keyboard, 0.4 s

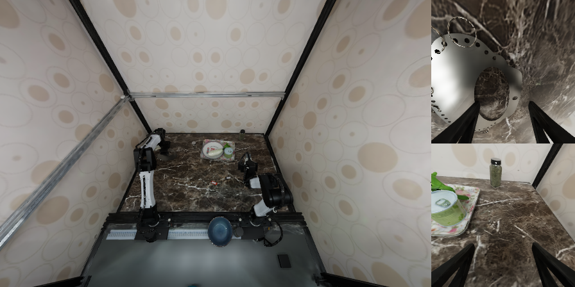R 247 829 503, 16 46 87, 98 -13 -12, 95. L -417 882 650, 1 98 18, -3 -18 98, 75. Camera 903, 0 77 64, 100 0 0

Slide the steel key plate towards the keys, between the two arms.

L> f1 s12 k3
